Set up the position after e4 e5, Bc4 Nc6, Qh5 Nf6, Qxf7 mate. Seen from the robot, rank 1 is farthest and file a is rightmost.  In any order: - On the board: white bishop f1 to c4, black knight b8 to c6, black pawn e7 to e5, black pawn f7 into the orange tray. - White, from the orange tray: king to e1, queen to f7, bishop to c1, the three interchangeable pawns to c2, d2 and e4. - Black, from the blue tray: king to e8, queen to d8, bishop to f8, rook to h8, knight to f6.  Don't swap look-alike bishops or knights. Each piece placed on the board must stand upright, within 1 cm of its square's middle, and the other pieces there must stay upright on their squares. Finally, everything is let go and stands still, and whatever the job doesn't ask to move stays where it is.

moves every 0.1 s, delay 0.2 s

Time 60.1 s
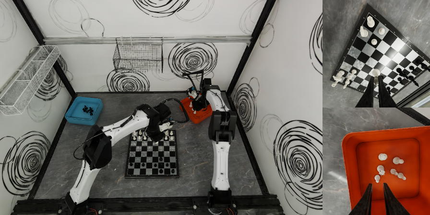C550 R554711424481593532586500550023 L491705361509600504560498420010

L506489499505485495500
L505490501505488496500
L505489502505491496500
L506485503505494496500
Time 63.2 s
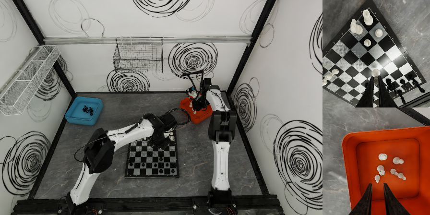C550 R554711424481593532586500550023 L496710357510599509576499436010

L500494502
L500493501
L500493502
R500506499 L500498503
R501511499 L500501503
R501514499 L500503503
R501511501 L500505502
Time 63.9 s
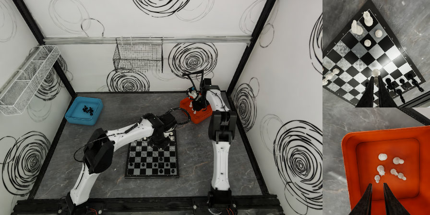C550 R554712424481593531586500550023 L496710357510599510576499436010

R501508503 L500506502
R501508503 L501506502
R501509502 L501506503
R501509502 L501506503
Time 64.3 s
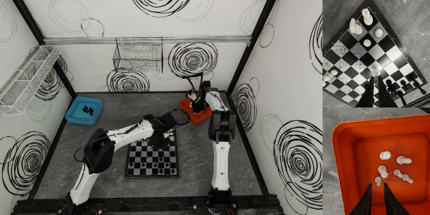C550 R554716423481593531586501550023 L496712357510599510576498436010

R501509501 L500507503
R501506501 L500506502
R501505501 L500505502
R501502501 L500503502
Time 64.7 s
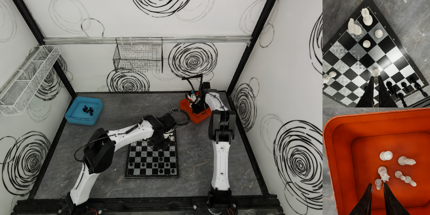C550 R554718423481593531586500550023 L497713357511599510576498436010

R501502501 L500503502
R501502500 L499503501
R501502500 L499503501
R501502500 L499503501
